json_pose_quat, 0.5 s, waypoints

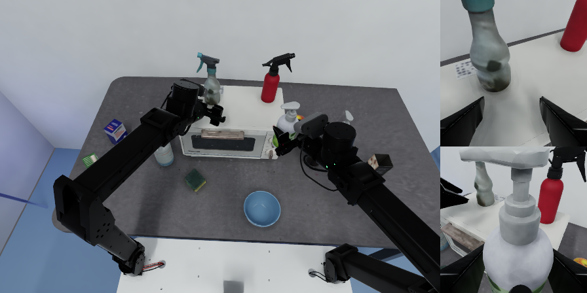R 334 -131 288, 82 49 -29, 52 -86 1, 57. L 428 90 260, 76 -37 -52, -44 -90 0, 62. Camera -125 41 845, 56 1 -83, 3 -100 1
{"right": {"position": [0.334, -0.131, 0.288], "rotation": [0.157, -0.772, -0.217, -0.576], "gripper": 0.057}, "left": {"position": [0.428, 0.090, 0.260], "rotation": [0.108, 0.850, -0.199, 0.475], "gripper": 0.062}}

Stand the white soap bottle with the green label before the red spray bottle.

{"right": {"position": [0.394, -0.119, 0.307], "rotation": [0.131, -0.781, -0.179, -0.584], "gripper": 0.016}, "left": {"position": [0.428, 0.090, 0.261], "gripper": 0.063}}
